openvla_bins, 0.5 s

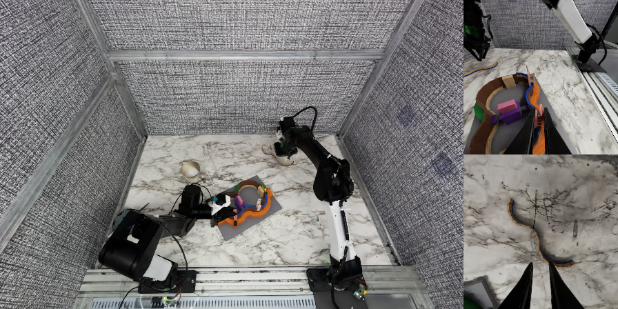R 250 -3 1053, -6 34 94, 99 -13 10, 22. L 6 226 816, 96 8 27, 12 76 -64, 12. Camera 880, 0 -64 -77

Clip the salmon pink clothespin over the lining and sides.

128 128 128 128 128 128 61 127 129 129 128 128 128 0
